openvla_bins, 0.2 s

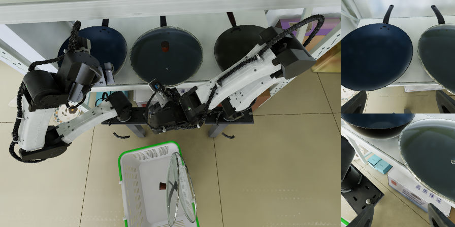R -44 -59 646, -48 -43 76, 77 -62 14, 75. L -258 -164 589, 0 -58 82, 100 -2 -1, 94. Camera 1082, -4 -35 -94

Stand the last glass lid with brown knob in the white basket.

133 83 132 137 130 160 188 128 128 128 128 128 128 255
